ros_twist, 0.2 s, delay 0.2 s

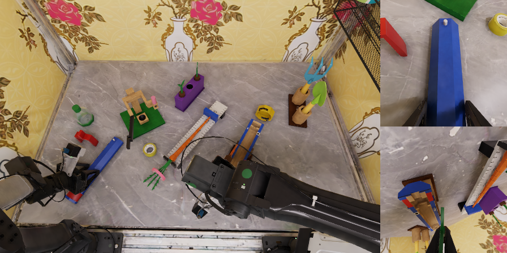R 192 -83 153, 52 -2 -85, 53 79 30, 4. L 227 351 24, 57 -44 -70, -47 -87 16, 48. Camera 10 -9 726, 49 3 -87, 2 -100 -2

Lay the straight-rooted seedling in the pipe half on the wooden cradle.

right_twist: {linear: {x: -0.018, y: -0.009, z: -0.021}, angular: {x: -0.07, y: 0.02, z: 0.05}}
right_gripper: {position: 0.001}
left_twist: {linear: {x: 0.000, y: 0.000, z: 0.000}, angular: {x: 0.00, y: 0.00, z: 0.00}}
left_gripper: {position: 0.003}
